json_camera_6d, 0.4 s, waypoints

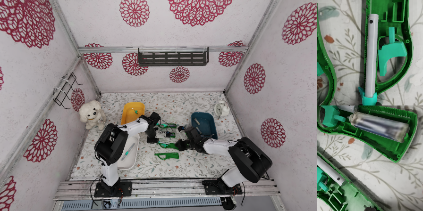R 119 265 903, -59 27 76, 79 0 61, 0. L -12 242 910, 29 64 71, -10 76 -64, 11. Camera 880, 0 -64 -77
{"right": {"position": [0.119, 0.265, 0.903], "rotation": [-0.167, -0.962, 0.216, 0.793, -0.001, 0.609], "gripper": 0.000}, "left": {"position": [-0.012, 0.242, 0.910], "rotation": [0.951, -0.119, -0.285, -0.097, 0.760, -0.643], "gripper": 0.011}}

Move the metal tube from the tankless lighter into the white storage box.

{"right": {"position": [0.120, 0.266, 0.905], "rotation": [-0.167, -0.962, 0.216, 0.794, -0.001, 0.608], "gripper": 0.000}, "left": {"position": [-0.014, 0.236, 0.907], "rotation": [0.951, -0.119, -0.285, -0.097, 0.760, -0.643], "gripper": 0.000}}
